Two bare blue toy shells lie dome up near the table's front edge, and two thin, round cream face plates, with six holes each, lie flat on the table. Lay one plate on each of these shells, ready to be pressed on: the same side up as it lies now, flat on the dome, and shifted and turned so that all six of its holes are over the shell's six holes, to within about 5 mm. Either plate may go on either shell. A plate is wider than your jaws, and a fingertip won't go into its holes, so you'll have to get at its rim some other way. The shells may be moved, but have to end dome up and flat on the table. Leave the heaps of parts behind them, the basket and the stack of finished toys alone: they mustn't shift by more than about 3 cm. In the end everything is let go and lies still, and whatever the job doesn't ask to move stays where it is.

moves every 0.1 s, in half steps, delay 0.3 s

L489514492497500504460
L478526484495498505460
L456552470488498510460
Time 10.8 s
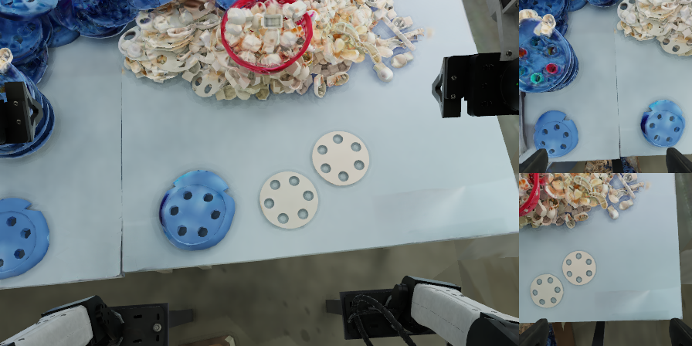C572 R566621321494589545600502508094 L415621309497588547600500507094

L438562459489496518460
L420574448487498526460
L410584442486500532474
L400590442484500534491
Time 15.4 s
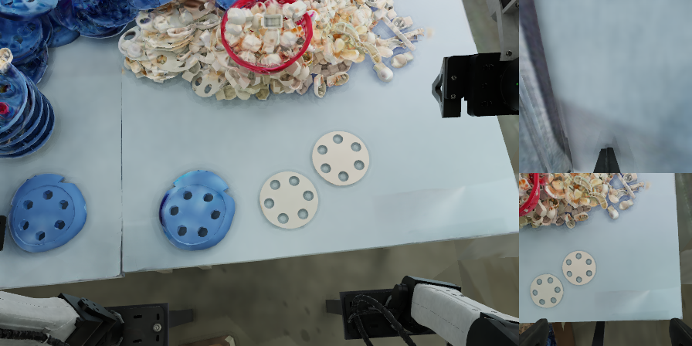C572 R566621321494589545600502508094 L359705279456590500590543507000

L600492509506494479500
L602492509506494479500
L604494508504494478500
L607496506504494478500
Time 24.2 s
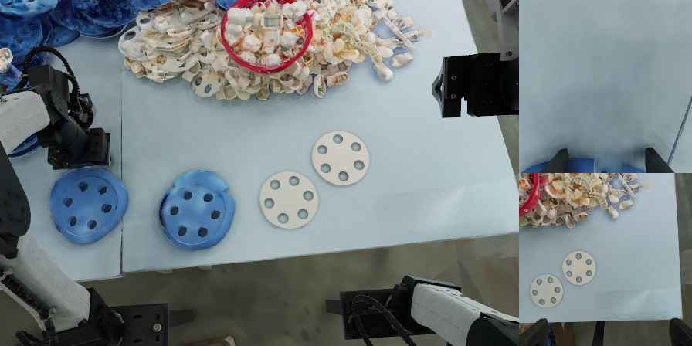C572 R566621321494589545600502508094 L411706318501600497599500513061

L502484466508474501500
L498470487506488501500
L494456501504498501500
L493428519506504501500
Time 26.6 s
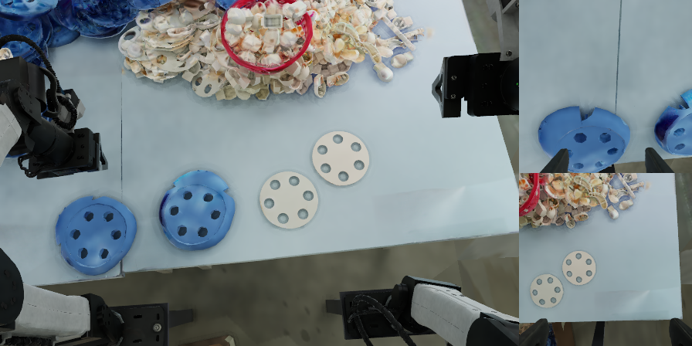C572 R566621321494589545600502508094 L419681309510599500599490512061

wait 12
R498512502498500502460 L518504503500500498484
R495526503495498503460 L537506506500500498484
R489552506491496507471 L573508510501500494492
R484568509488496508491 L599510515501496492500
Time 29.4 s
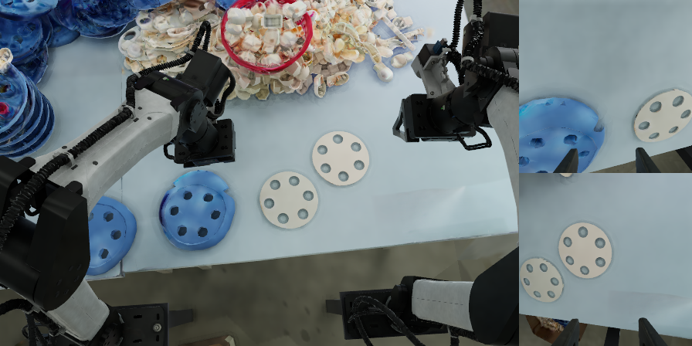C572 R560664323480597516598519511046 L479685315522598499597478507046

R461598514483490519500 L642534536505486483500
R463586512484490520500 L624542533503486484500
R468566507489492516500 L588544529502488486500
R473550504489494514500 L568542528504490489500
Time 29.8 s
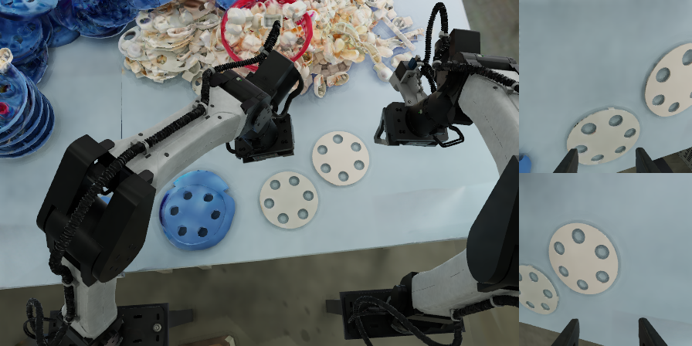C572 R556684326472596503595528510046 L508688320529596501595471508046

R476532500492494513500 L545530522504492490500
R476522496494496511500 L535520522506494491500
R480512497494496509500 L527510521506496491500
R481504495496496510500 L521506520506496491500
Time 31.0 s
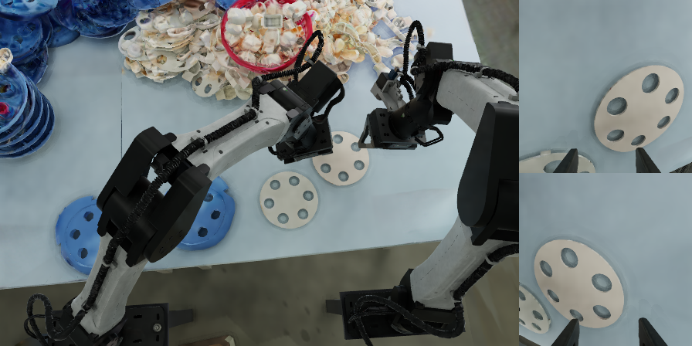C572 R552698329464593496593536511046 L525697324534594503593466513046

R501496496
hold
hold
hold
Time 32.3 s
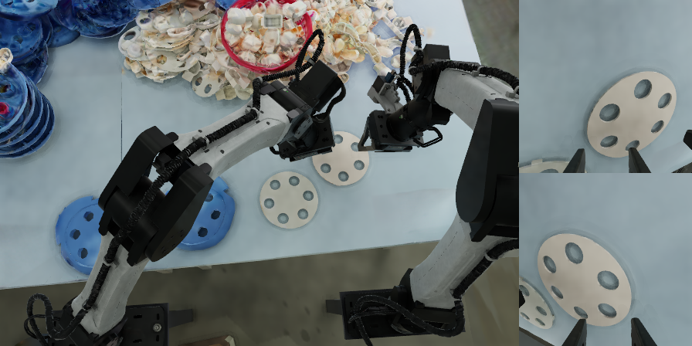C572 R551699327462592492592539511035 L526697325537593505592463513035

R503528496 L496528487
R503524496 L496524487
R503520494 L494522487
R503518492 L492522485
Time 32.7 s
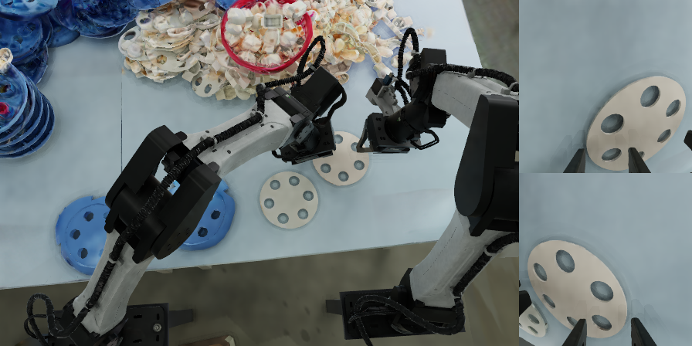C572 R551702328462592493592538512035 L527701325537593505592463513034

R502516490 L493520483497500506500
R502516490 L493520483497500506500
R502516490 L492520485497502506500
R503512494 L492518486
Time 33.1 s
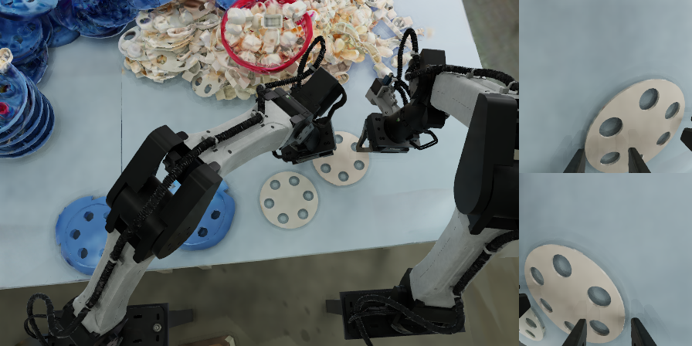C572 R551702328462592494592538512035 L528702325537593505592462513034

R502508498 L493512495
R504504501 L494504499
hold
hold
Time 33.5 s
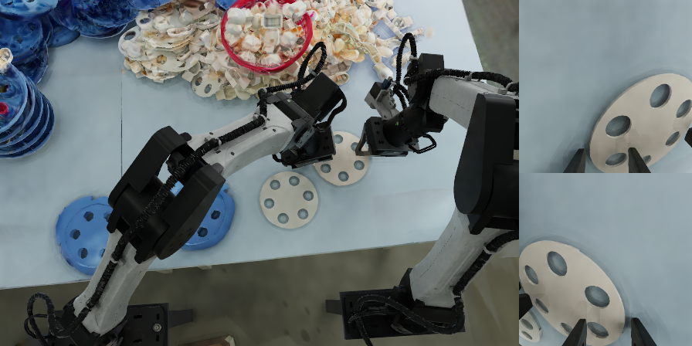C572 R551704327462592494592538512035 L527703323536593504592464513034

hold
R498500498 L500504500
R497500495 L500504502
R493498495 L504504503
R489498496 L508504501
R485498495 L514504502
R479498494 L518502503
R477496494 L524502504
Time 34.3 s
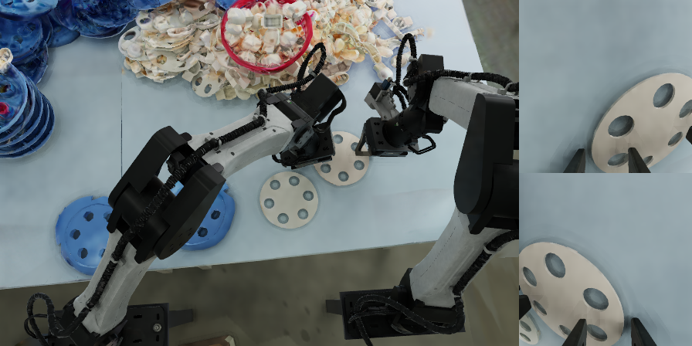C572 R551704327462592494592538512035 L527704323536593503592464513034

R475496492 L526502504
R481496493 L518504503
R481496493 L518502503
R481496493 L518502503
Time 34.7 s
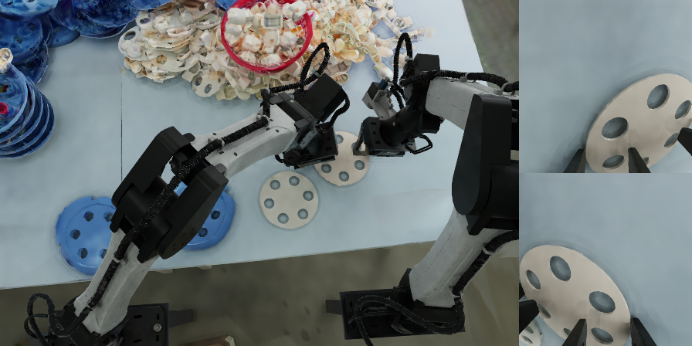C572 R550704327463593495592537511035 L529704323536593503592464513034

R481496493 L518502503
R481496493 L517502505
R481496493 L517502505
R481496493 L517502505
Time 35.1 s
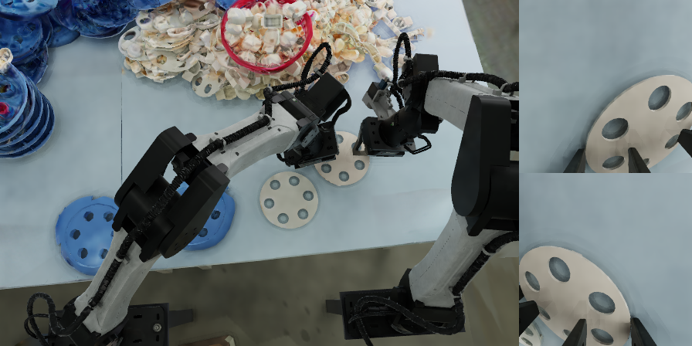C572 R550705327464593495593536511035 L529704323535594503593465514034

R481496493 L517502505
R481496493 L517502505
R479494492 L528500505
R477492492 L535498506
R475486492 L537488506
R475482492 L539478507505502495500
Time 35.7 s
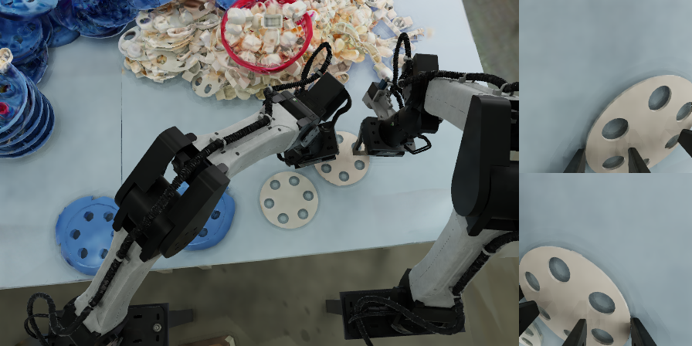C572 R550705327464593495593536511035 L529704323534594503593466514034

R475468492499498506500 L539458507506502491500
R473456491498498510500 L541436507506502487500
R473442491498498512500 L539420507507502485500
R475428494498498514500 L539406511507502481500
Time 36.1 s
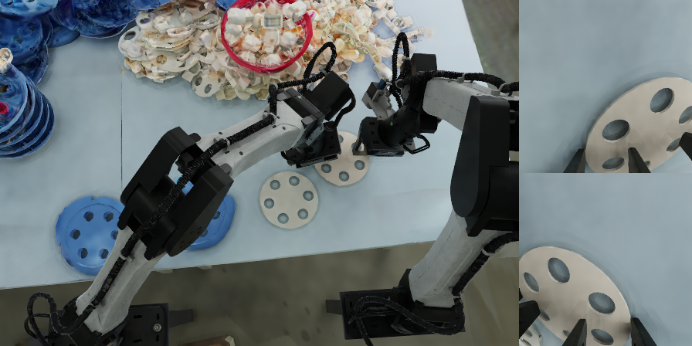C572 R550705327465594495593535511035 L529704323531595502594469515034

R474416496499498516500 L540396513510504477500
R474410500501498518500 L540382515511504473500
R476414500501498520500 L538376515511504473500
R476418500501498520500 L538368517513502472500
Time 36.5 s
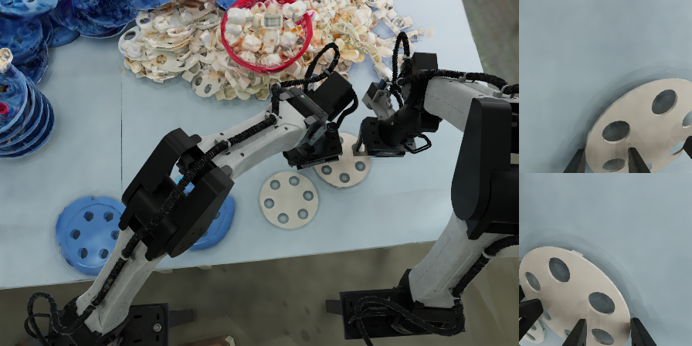C572 R550703326466594493593535510035 L529703322529596500594471516034

R475426502503498521500 L535374518513502474500
R478432500503498519500 L533382518513502474500
R476442498503498517500 L533392518512502476500
R476448500504498515500 L533398520512502476500
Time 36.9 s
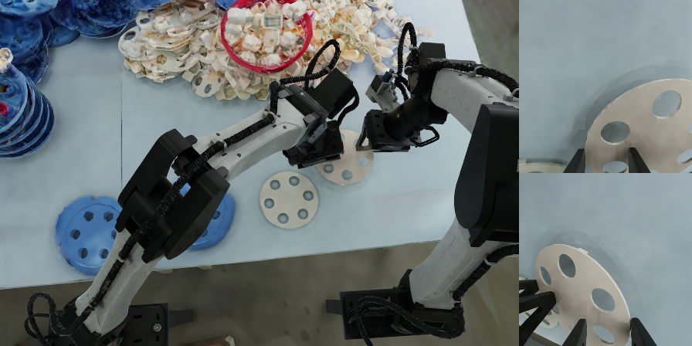C572 R550696327464593492592537510035 L529700322531595500594469516034

R476452500504498515500 L533400520512502478500
R475452502504498515500 L533400520512502476500
R475454502504498515500 L533400522512502476500
R475454502506498515500 L533406522512502476500
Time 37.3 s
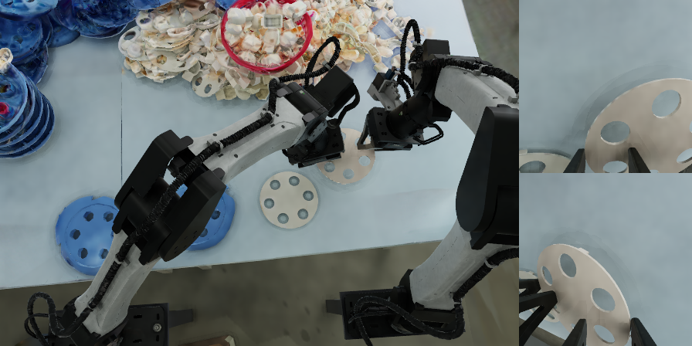C572 R550694326463592492592538509035 L529698321532595500594469516034

R476460500504498515500 L533422522512502478500
R475474494500498514500 L532448516511502482500
R474484487495498515500 L529476509506504487500
R472486485493498515500 L526494504504504490500
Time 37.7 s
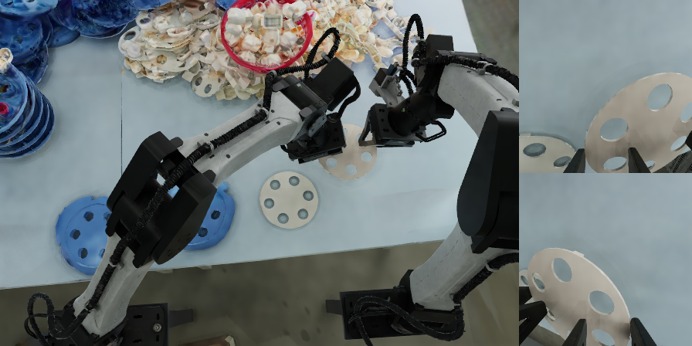C572 R550691328463593495592538511035 L530691322535594501593466516034

R470486485493498515500 L526500504504504490500
R470486485493498515500 L524502504504504490500
R470486485493498515500 L524502504504504490500
R470486487493498515500 L524504504503504492500
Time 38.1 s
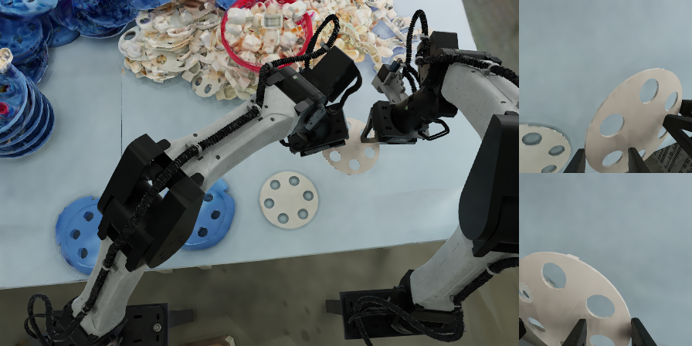C572 R551690329463593496592537511035 L530685324537593504591462515034

R466486484493498517490 L530500505506504489491
R462484483493498519490 L535498508506504487491
R449490477494492521494 L533502512511504482494
R434498473496488526500 L530504515518502477500
R414498467494488525500 L511508508518498477500
R399498461494490525500 L493510503516492478500
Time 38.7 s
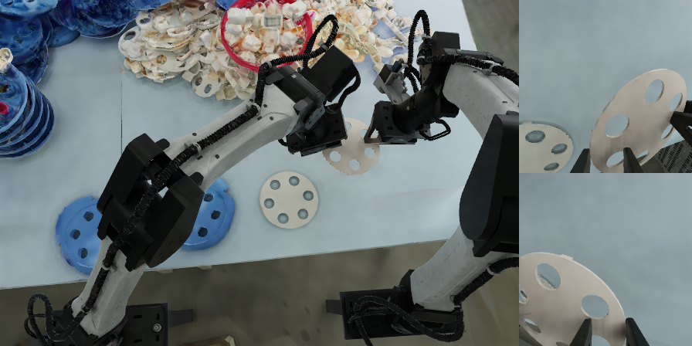C572 R552690329464593496592537510026 L529686323537593503592463516027

R380492455494488525500 L474510498516488478500
R368488453493488527500 L461510493518486479500
R354484449495484528500 L443510488518484479500
R345484447495484530500 L433512487518482479500
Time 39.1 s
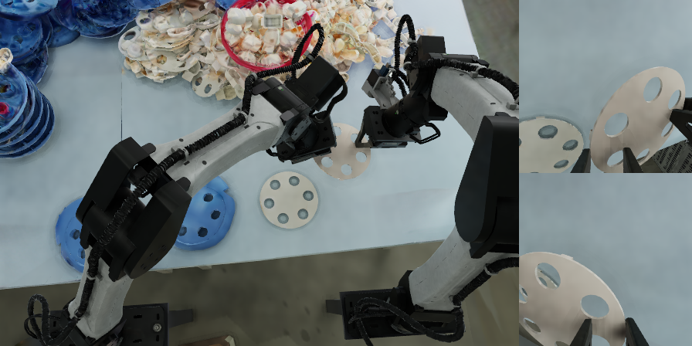C572 R546692326463593494592537515026 L524687320538592505591462518026

R336484448495482530500 L424512481519482481500
R330486449493482529500 L416510480519482483500
R329486453493482529500 L416506480519482485500
R329488457493484529500 L416502480519484485500
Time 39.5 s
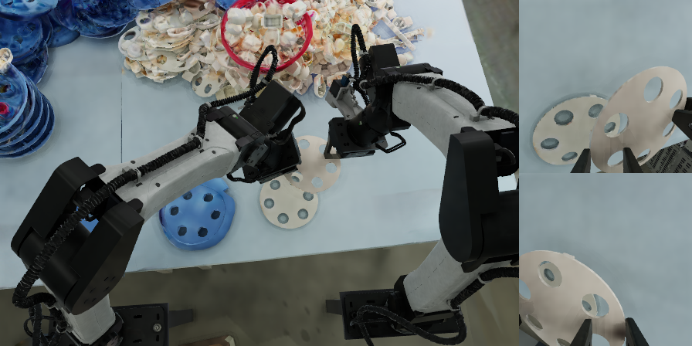C572 R532692321463593490589538524026 L511688313539592508588460525026

R338488460493484529500 L420504478516486487500
R342488463493484529500 L423506475514488490500
R360490466493486527500 L439508475510492491500
R374490468491488527500 L449510475506496491500
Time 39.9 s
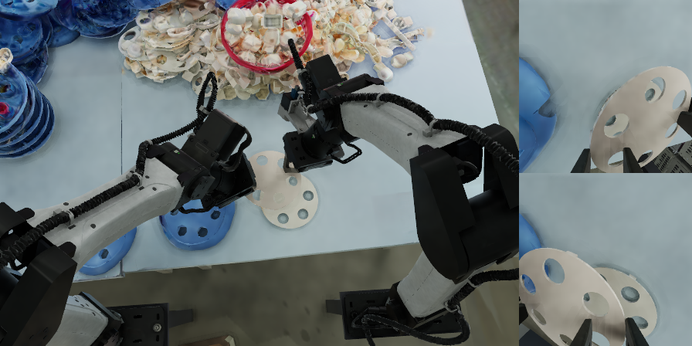C572 R510692314463592485584540536026 L489690302539591513584459535026

R395490476492490525500 L470510485506500491500
R408490480492492525500 L483510491506502491500
R425490485494494525500 L498510498507504493500
R433490487494496525500 L506510501507506493500
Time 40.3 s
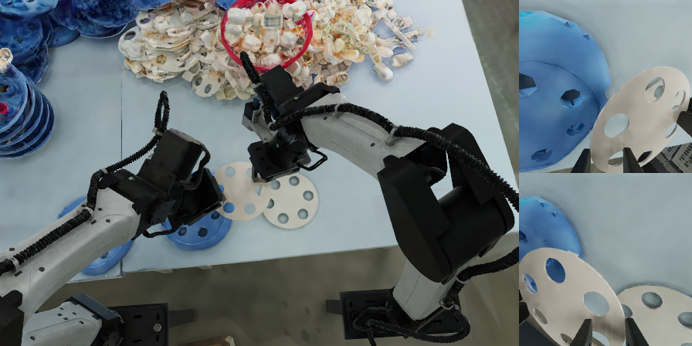C572 R497692309463591482581541542026 L477689297539591517581458542026

R437488489494496525500 L510510504507506493500
R439490490494496525500 L510510504505506495500
R439490490494494525500 L509510506505506495500
R439490490494494525500 L509510506505506495500
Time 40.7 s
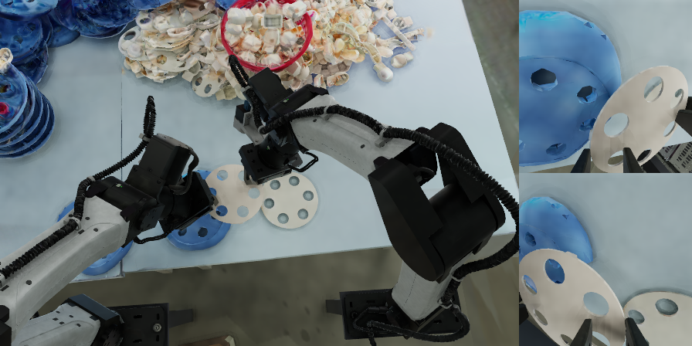C572 R494692308463591481580542542026 L474689295539590518579457543026

R439490490494494525500 L509510506505506495500
R439490490494494525500 L509510506505506495500
R429488488494496525500 L506508503507510493500
R417486486493498527500 L502506502508512491500
R400486481495500528500 L483510491507516493500
R384488478497502528500 L471512481505518493500
R369490472497502528500 L458518473505520493500
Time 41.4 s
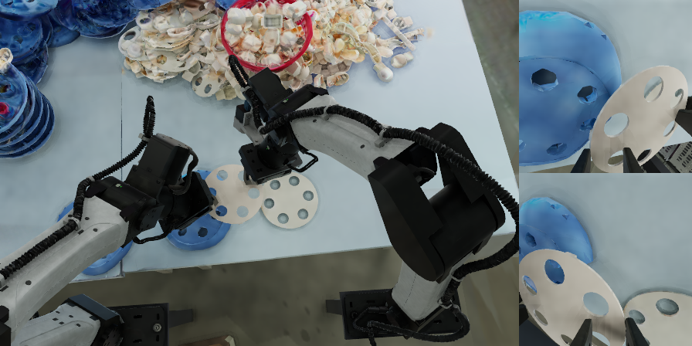C572 R493692308463591481581542542026 L474689295539590518579457543026

R361490472497504530500 L453524466504524490500
R358492474499504530500 L455530464502524490500
R360492476499506530500 L462532463500524490500
R375492481499504530500 L478534476504522489500
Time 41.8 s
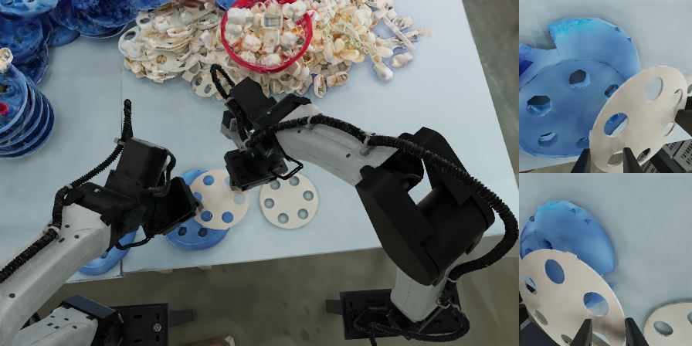C572 R485693305461590481581543540026 L466690292539590517580457541026

R385490487501502531500 L490534486506520487500
R409494485499496530500 L504530490506514487500
R428500482497494528500 L511528496504510489500
R433496487499492528500 L518522499504508489500
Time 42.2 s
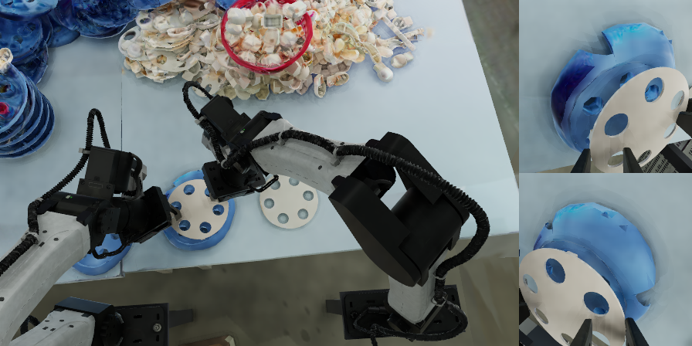C572 R477695301461590481583543536026 L457693289539591515582458540026

R433494487499492528500 L519520497502508488500
R433494487499492528500 L519520497502508488500
R433494487499492528500 L519520497502508488500
R433494487499492528500 L519520497502508488500
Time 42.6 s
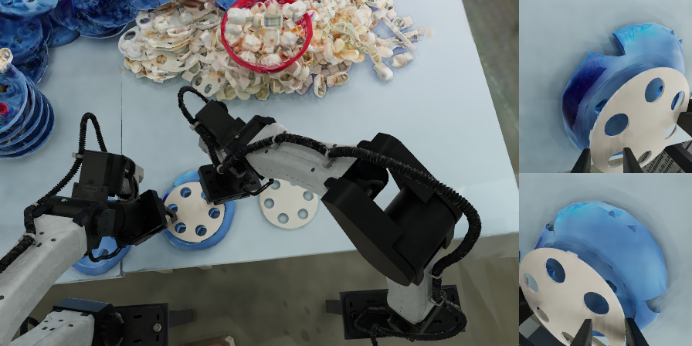C572 R475697299461590481583543534026 L455694288539591515583458537026

R433494487499492528500 L519520497502508488500
R433494487499492528500 L519520497502508488500
R433494487499492528500 L519520497502508488500
R435492491499490530500 L517522497501506492500
R436492495499488530500 L515526496499504494500
R439500490497488530500 L515530496501502494500
R444508484495486528500 L517534497501502492500
R444510484498488526500 L519534495501504492500
R445512487498490526500 L519534495500506490500
R445510487498492526500 L519532495500506490500
R445508487498492526500 L517530493500506490500
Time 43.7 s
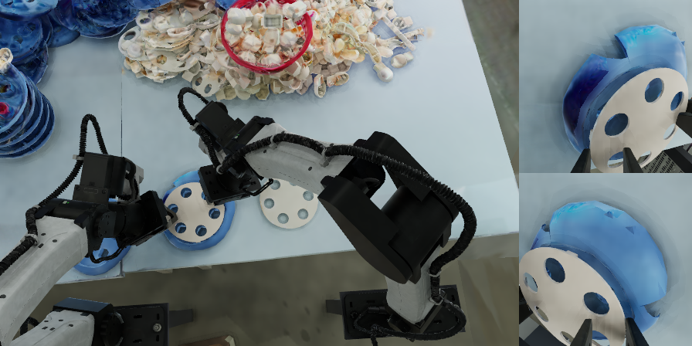C572 R475698299461590481583543535026 L454696288539591517582458537026

R445502487498492526500 L517524493500506490500
R445500487498492526500 L517522493500506490500
R445500487498492526500 L517520493500506490500
R445498487498492526500 L517520493500506490500
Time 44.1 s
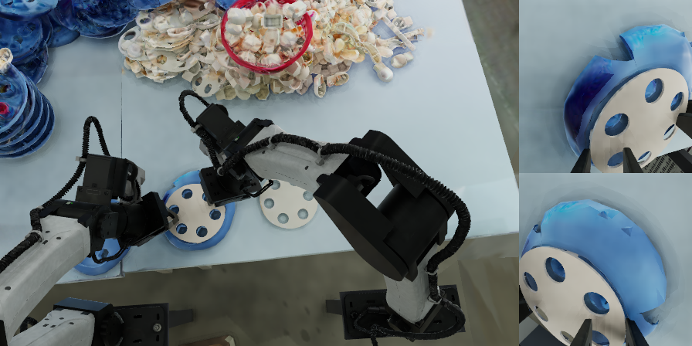C572 R475700299461590480583543535026 L455697288539591516583458537026

R445498487498492526500 L517520493500506490500
R445498487498492526500 L517520493500506490500
R445498487498492526500 L517520493500506490500
R445498487498492526500 L517520493500506490500
R467502501502498514500 L500528474490504500500
R489504514506502503500 L483538455480500511500
R509504516507504497500 L474544429469500515500
R528506517508504491500 L463552405460502520500
R530500515505504493500 L463538417467502515500
R528496513505502497500 L465524433474502510500
R519470519506500501500 L471494457485502508500
R508448524509500506500 L478468476493502503500
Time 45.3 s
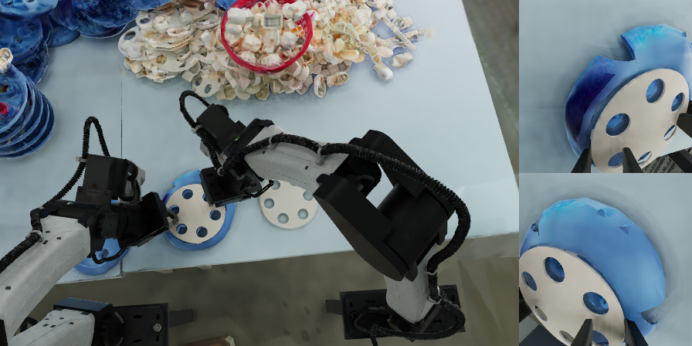C572 R476700299462590480583543535025 L454698288539591516583458537025

R519432517510512504500 L503454482489512504500
R533424518510524504500 L522456479483522507500
R560440514508542499500 L553484476474538512500
R588468509503556494500 L575512478469552515500
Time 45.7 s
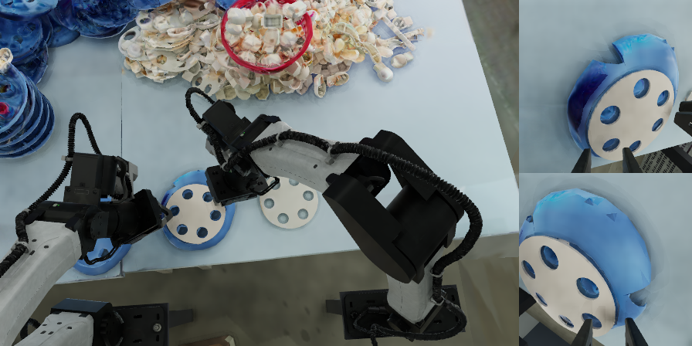C572 R479697299463591479584542534025 L453691291540589522582455535025

R603498503500566490500 L582538483466558519500
R602508511504570489500 L578548493472560520500
R598510521508572489500 L575548501478560521500
R592508530514574492500 L574552504480562521500
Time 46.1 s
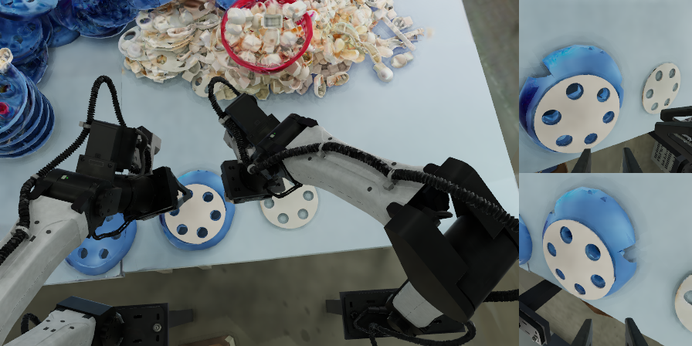C572 R487686297458590486587544521025 L465680297544588517587453515025

R594516532514576492500 L572562504482564523500
R596524531514576490500 L569572502482566525500
R586536533514570490500 L554588493479560527500
R577544533514564490500 L541602487479556527500
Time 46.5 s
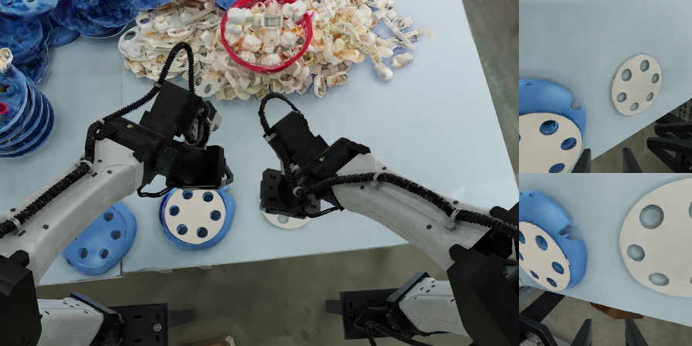C572 R503687293459591494591540491025 L484680306546589504588455487025

R561544537515552492500 L515606474477544527500
R551538537517544493500 L497604467477536527500
R534524540519532495500 L482592460477526527500
R526514541519526495500 L474582459478520525500
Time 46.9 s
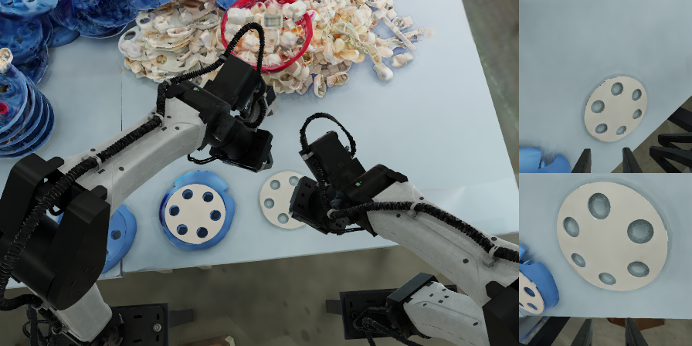C572 R516693291464593504586535463025 L501684314543590495582458461025

R517506541519520495500 L467574456478514525500
R516504539519516495500 L461570453475510526500
R514502535517514495500 L459568453475506526500
R515502533515512494500 L460568451475506526500
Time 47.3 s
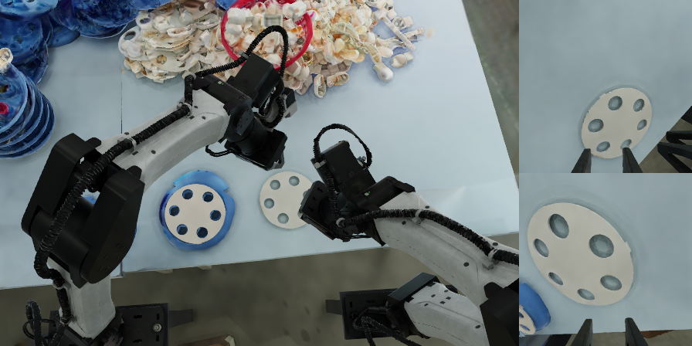C572 R520697292466593509582534454025 L505688316542591491577460451025

R515502531515512494500 L458570450475506526500
R515502531515512494500 L458570450475504526500
R512502526513510494500 L459564455478504525500
R509502520511506496500 L466546464483502519500
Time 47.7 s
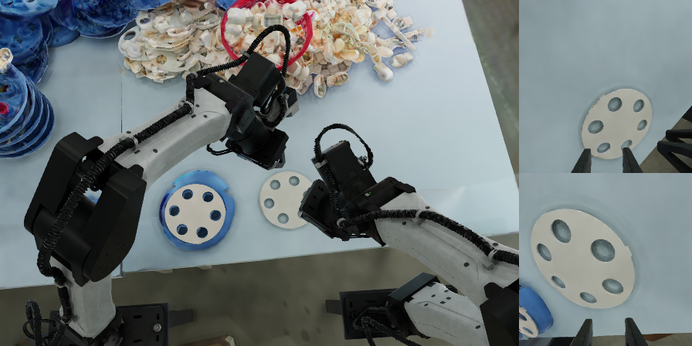C572 R520697292465593510581535453025 L505688316541591491577460450025

R506500513507504497500 L472528473489502514500
R503502507 L479518480492500509500
L486512487495500505500
L493506493
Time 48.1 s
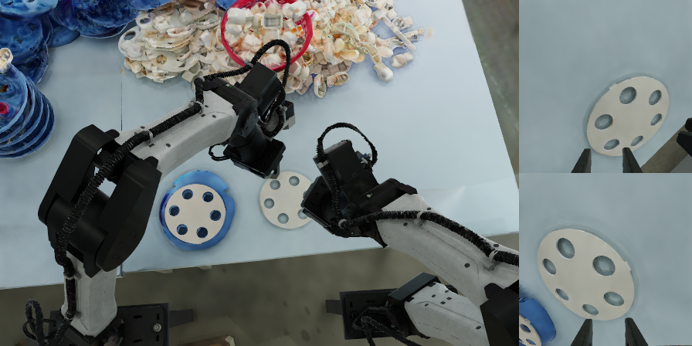C572 R522697295468593516580536451025 L503695312535592483579461452025

hold
hold
hold
hold
